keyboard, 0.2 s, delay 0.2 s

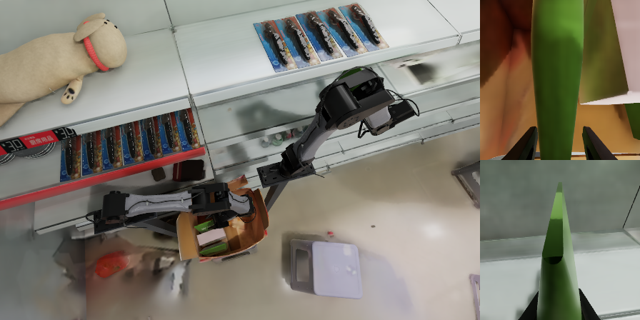R 425 679 558, -17 21 96, 99 2 17, 28. L -148 1112 139, -71 66 -24, 33 1 -94, 46. Camera 816, 0 92 39, 100 0 0

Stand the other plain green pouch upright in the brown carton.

R> x28 L> d2 r29 i1 e3 l1
